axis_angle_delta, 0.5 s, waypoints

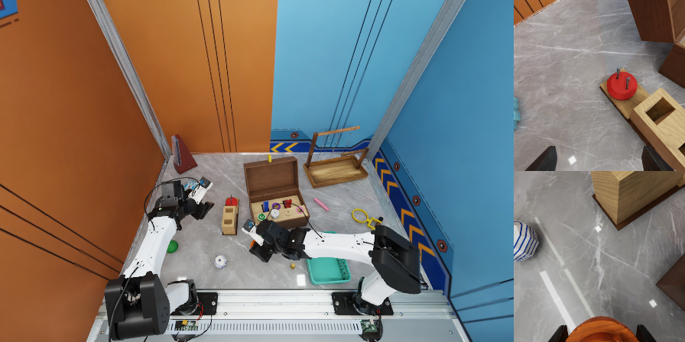R 183 70 72, 28 55 -79, 84 -54 -8, 51. L 332 269 160, 65 -37 -67, -59 -80 -13, 64. Camera -127 59 879, 65 1 -76, 0 -100 -1

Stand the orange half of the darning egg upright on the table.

right position: 0.8 1.0 -2.6; rotation: -0.01 -0.93 0.37 5.4; gripper: 1.0
left position: 0.6 -0.4 0.2; rotation: -0.36 0.45 0.82 14.2
